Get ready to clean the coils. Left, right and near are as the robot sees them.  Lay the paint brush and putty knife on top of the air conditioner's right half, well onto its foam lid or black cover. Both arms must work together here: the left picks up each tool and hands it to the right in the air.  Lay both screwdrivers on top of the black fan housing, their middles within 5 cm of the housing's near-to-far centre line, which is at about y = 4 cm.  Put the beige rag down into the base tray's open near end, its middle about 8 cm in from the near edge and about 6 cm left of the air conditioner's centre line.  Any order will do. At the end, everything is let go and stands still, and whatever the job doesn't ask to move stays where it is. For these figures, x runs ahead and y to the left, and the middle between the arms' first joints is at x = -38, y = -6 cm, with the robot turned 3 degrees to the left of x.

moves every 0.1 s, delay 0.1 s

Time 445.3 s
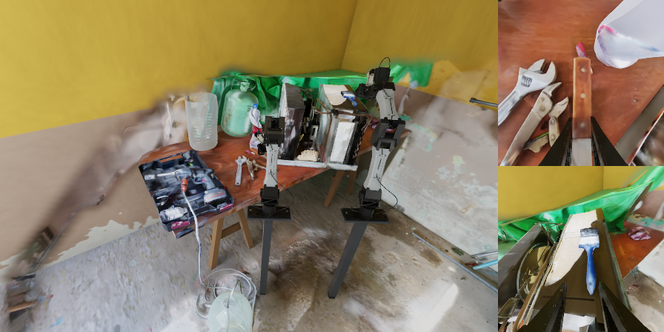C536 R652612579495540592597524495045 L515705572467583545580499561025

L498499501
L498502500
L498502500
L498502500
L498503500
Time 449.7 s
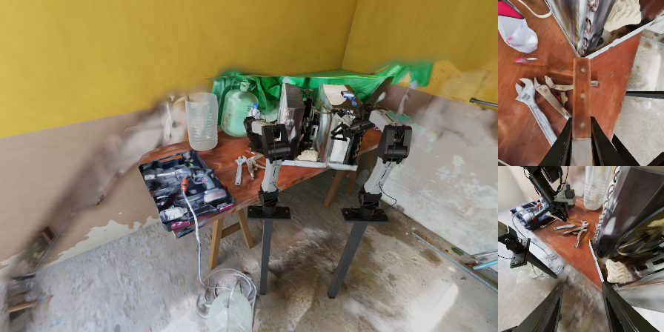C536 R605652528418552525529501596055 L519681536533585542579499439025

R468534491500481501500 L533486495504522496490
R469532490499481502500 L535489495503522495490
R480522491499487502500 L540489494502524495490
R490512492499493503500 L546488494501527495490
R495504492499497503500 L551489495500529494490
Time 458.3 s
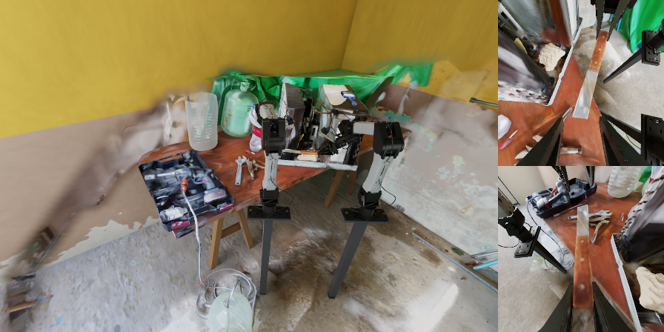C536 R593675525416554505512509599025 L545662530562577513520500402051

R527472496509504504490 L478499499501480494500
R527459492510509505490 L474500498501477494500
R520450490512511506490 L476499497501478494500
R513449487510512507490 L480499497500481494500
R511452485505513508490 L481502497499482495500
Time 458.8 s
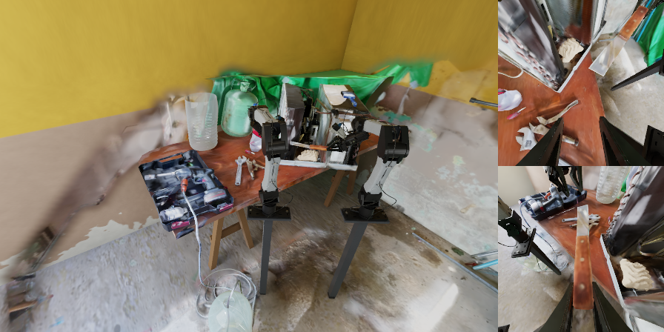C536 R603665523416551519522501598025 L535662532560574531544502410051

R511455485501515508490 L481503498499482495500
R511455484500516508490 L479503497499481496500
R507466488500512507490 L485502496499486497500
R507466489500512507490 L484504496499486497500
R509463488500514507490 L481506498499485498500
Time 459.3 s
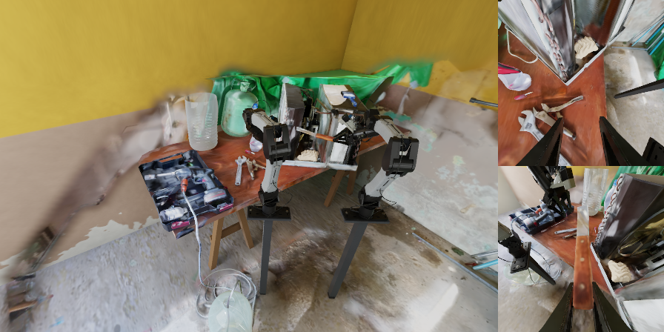C536 R606650517418544535538498592025 L528663533555572543561500421051

R512456486501516507490 L476507498498483498500
R509463489502512505490 L482506497498487499500
R511460492503513505490 L480508497497486500500
R513457492503516505490 L475510497496483501500
R514454491504517504490 L473511497496482502500
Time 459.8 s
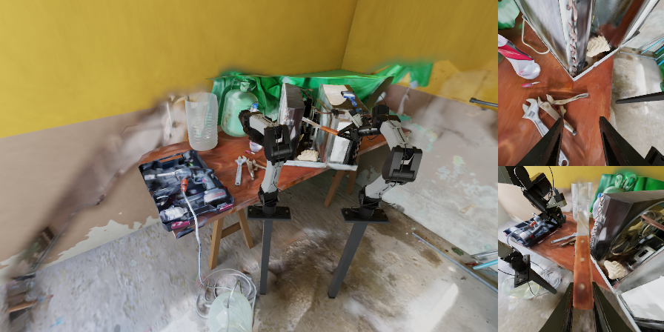C536 R609639513421539548552502585025 L521665534549572550573498432051

R515450496505520504490 L467515497494479502494
R518451504504524504490 L462518498493477503494
R521458515501527504490 L456523498490475504493
R523464522500529503490 L455527498488475504500
R519475518499523502490 L465525497489481503500
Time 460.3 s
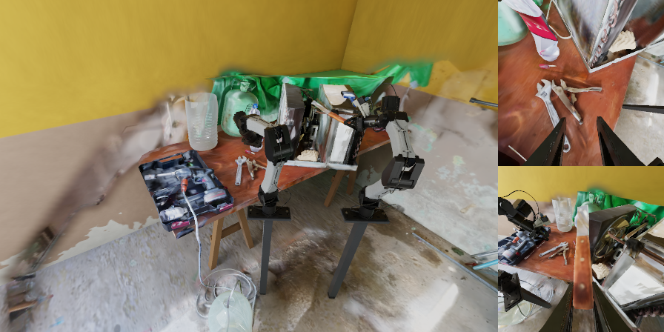C536 R614623514434533567571500570025 L508669536533576556588497452043

R519480524500523502490 L465526496489481503500
R520482533500524501490 L461526497489480504500
R519484530500521500490 L465523497490482504500
R521486532500522500490 L465524497489481504492
R522485536502523499490 L463521498490481505492
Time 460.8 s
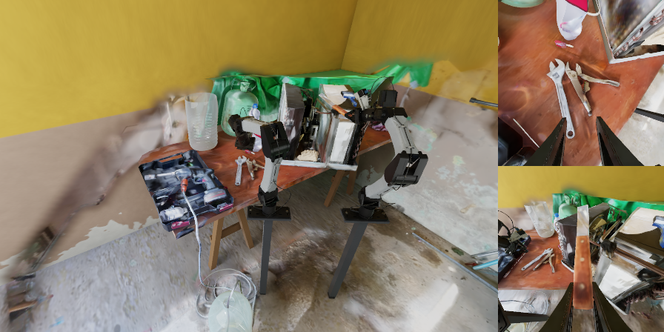C536 R619620525450535579586504552025 L496677537519584550596495471040

R520481533504522499490 L463518498491482505500
R522481535503523499490 L460516499491481506500
R523481537503524498490 L457513502492480507500
R522480535503522498490 L459512502493481507500
R522482535503522499490 L459514500492481507492
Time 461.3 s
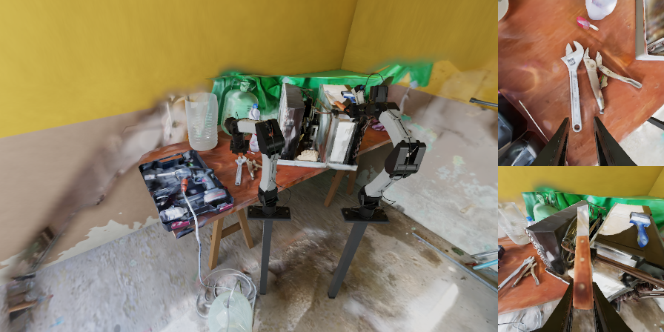C536 R623620540469538587595504532025 L485686537507591542600496491035

R523480537504522499490 L458514499492480507492
R521479535504520499490 L459513500493481507500
R520481536503519499490 L458513499492480507500
R519480537503518499490 L458513498492480507500
R518481536503517499490 L458513498492481507500
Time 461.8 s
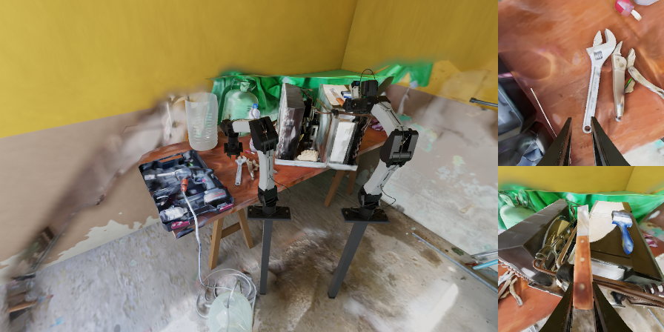C536 R628620556487542590599502513025 L474693539496595531599501511027

R517484537502515499490 L459513497492481507492
R515486537502514499490 L459513497491481507492
R514486539502513499490 L459513496491480507500
R512486525502510499490 L469509493493485506500
R511486526502509499490 L470509492493485506500
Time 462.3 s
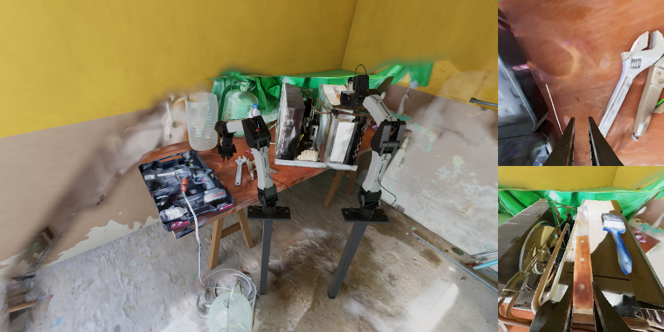C536 R631622573500546589600501499025 L462699541486597520595508529020

R510483527502508499490 L469508493493485506500
R510483532503508499490 L466510494492484506500
R510489528502508499490 L469511492492485505500
R510488517503507499490 L476506492494489505500
R509484506505506499490 L477504492495489505493
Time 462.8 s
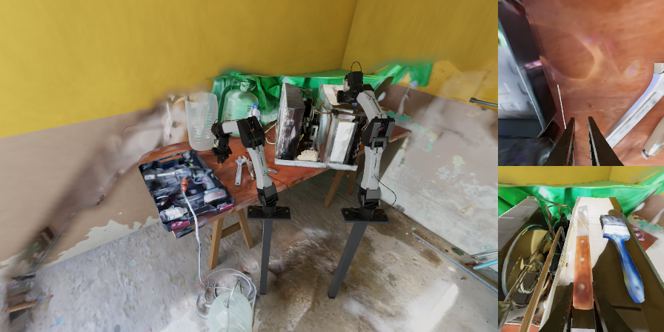C536 R632623585505550587600501494025 L454704541481598510590514541020

R509480499506505499490 L477504492495489505493
R508479498506505499490 L476506493495489505500
R508479498506504500490 L478507491495490504500
R508479498506504500490 L479506491495491504500
R506484498504503500490 L480504491495492504500
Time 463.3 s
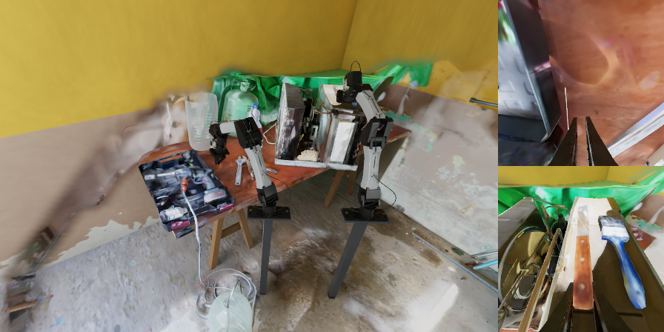C536 R633622586507549587600501492025 L449706542478598504586517548014

R505490498503503499490 L480504492495492504500
R504494498 L481504492495492504500
R503499499 L482504491496492504500
L485502490497494504500
L487501490497495504500
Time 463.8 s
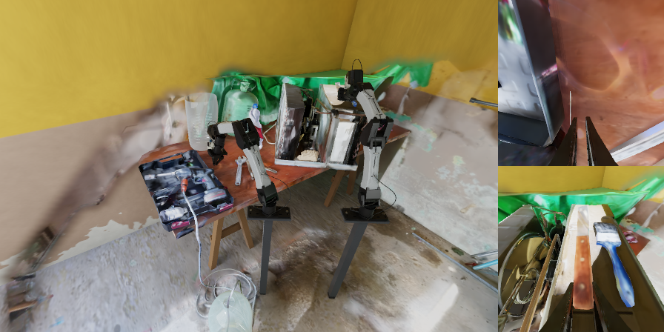C536 R634619586510546588599500489025 L446707542477597500583520552014

L488500491497496503500
L489500492498496503500
L489500492498497503500
L490501491498497503500
L491501492498497502500
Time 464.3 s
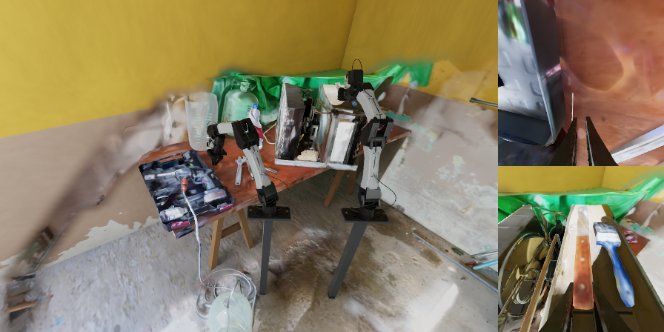C536 R634619586510546588599500489025 L445707541476597498582521553014

L494501495
L498502498
hold
hold
hold
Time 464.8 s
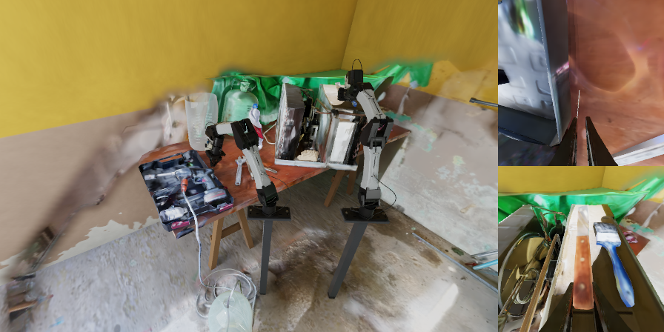C536 R634619586510546588599500489025 L443708539474597496580524555014

R499506501498499501490 L496509498505502500500
R500512504497499501490 L492518495510503499500
R499517506496499501490 L495525487509504497500
R498523508494499501490 L499520485509506495500
R499526510494499501490 L503509494508506497500
R499529512493499501490 L501503494505504499500
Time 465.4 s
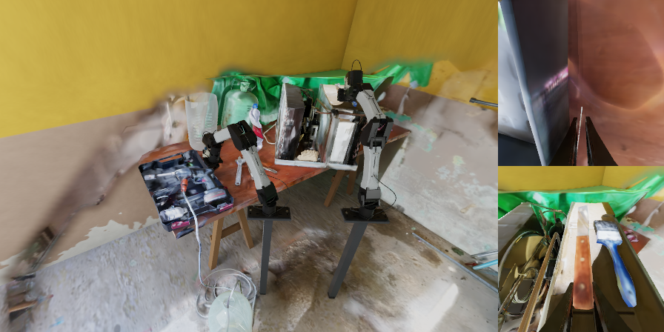C536 R634620586510547588599500489025 L439719538475597506581517556013

R499529512493499501490 L500500494503503500500
R499526511494499501490 L500502493
R499524510495500501490 L500502492
R500522509495500501490 L500502491
R500520509495500501490 L501502491
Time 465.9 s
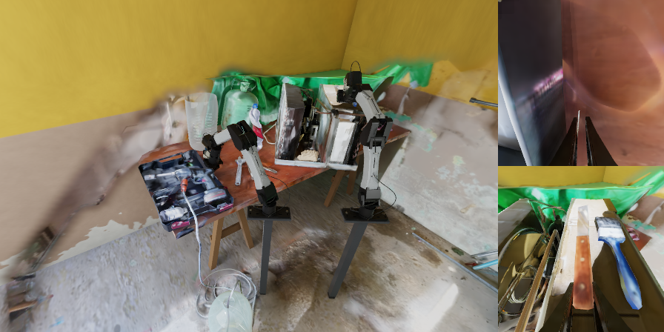C536 R634623587509549587599500489025 L439720539475596511582515555013

R499518509496500501490 L501502491
R500515508497500501490 L501502491
R500507505 L500502491
L500502491
R501498500 L500502491
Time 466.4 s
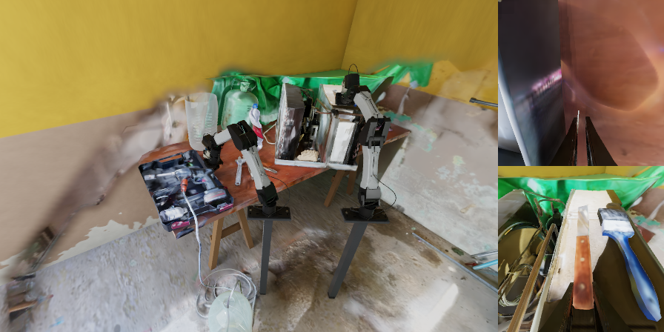C536 R633628589509552585599500489025 L439720539476596513583514554013

R501498500 L499502491
R501498500 L498502492497499500500
R501498500 L498502492497498501495
L498502492497498501495
R501498500500500500522 L499502494497499501491
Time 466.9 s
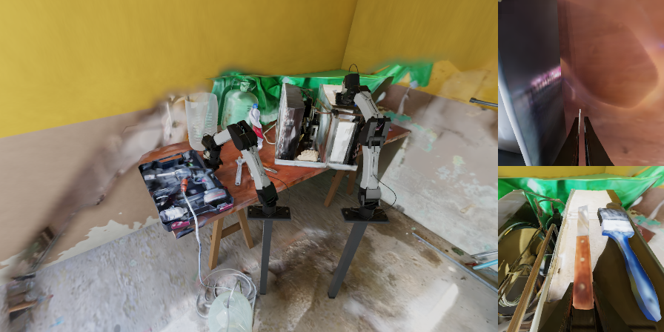C536 R634628589509552585599500489025 L439720538477596513583513554007

R500498500501500500522 L500502496498499501495
R500499500500500500518 L501501499
L501501499
hold
L501501499
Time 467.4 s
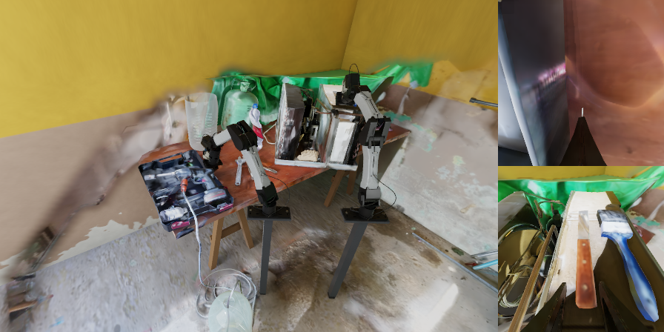C536 R634627589509552585599500489046 L439720537476596512583514554001

R500488493503499500500 L500499502
R501474486506500500500 L499497505
R501470483507500500500 L498496507
R502458476509500501500 L496495516
R502451471510500501500 L493495526501499501500
R502457474509500501500 L492496531
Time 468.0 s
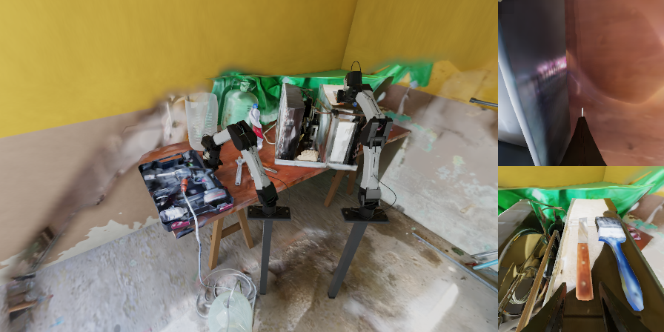C536 R634621586509548588599501489046 L439720536477597508583515554001

R502468480507500500500 L491496540504498502500
R501478486505500500500 L492496546504498501500
R501484490504500500500 L491496549505498501500
R501486491503500500500 L494496547506498501500
R501486491503500500500 L499497544507499500500
